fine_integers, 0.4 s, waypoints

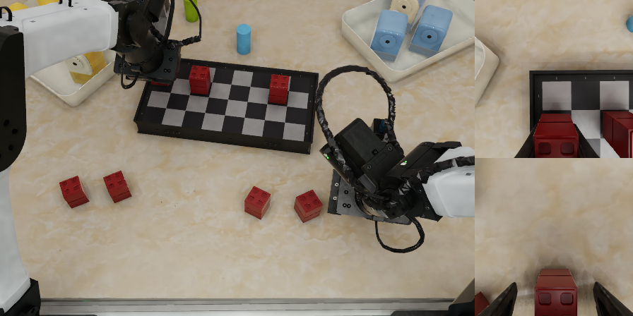R 215 -194 24, 43 -8 -90, -18 -98 0, 74. L 448 146 68, 42 -8 -90, -17 -99 1, 31. Camera -127 3 713, 52 1 -85, -1 -100 -1
21461,-19441,2395,30106,-2687,6907,7367,44754,14560,6842,30085,-2500,6770,3097

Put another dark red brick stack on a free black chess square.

21493,-19469,1651,30046,-2782,6807,7352,44458,14467,5843,30125,-2575,6702,2623
